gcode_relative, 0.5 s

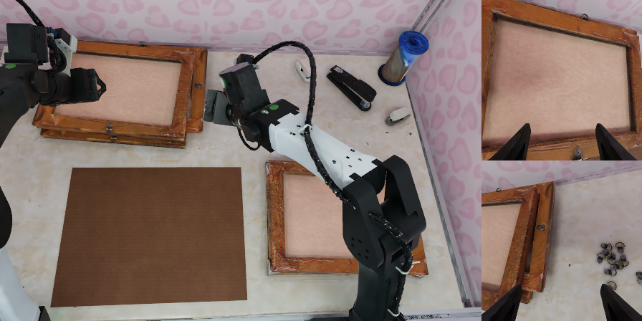R 485 -47 123, 64 20 -74, 2 -97 -25, 85. L 519 264 130, 52 -30 -80, -7 -95 31, 69. Camera -8 11 863, 43 -10 -90, -4 -100 9

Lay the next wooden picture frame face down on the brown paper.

T1 G91 G1 X50.2 Y81.3 Z-18.3 A-1.7 B-3.7 C2.4 S84.1
T2 G91 G1 X55.7 Y86.1 Z-17.4 A1.2 B-2.5 C-0.7 S64.4
